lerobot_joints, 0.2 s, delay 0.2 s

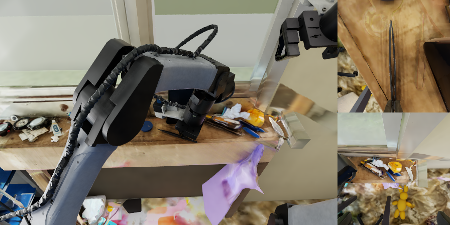R joints -12 77 98 -82 -5 -12, 281 -275 306, 48 -2 -88, 1 -100 2, 93. L joints -48 132 105 -69 -12 -114, 306 -55 17, 8 22 -97, 91 -41 -2, 5. Camera -82 3 539, 68 -2 -73, -3 -100 0
{"right_j1.pos": -12.0, "right_j2.pos": 77.1, "right_j3.pos": 97.8, "right_j4.pos": -82.4, "right_j5.pos": -4.9, "right_j6.pos": -11.7, "right_grip.pos": 100, "left_j1.pos": -47.6, "left_j2.pos": 132.5, "left_j3.pos": 105.0, "left_j4.pos": -69.1, "left_j5.pos": -12.0, "left_j6.pos": -113.8, "left_grip.pos": 5}

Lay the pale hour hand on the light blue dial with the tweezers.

{"right_j1.pos": -12.0, "right_j2.pos": 77.1, "right_j3.pos": 97.8, "right_j4.pos": -82.4, "right_j5.pos": -4.9, "right_j6.pos": -11.7, "right_grip.pos": 100, "left_j1.pos": -47.8, "left_j2.pos": 132.8, "left_j3.pos": 105.5, "left_j4.pos": -69.6, "left_j5.pos": -12.6, "left_j6.pos": -114.2, "left_grip.pos": 21}
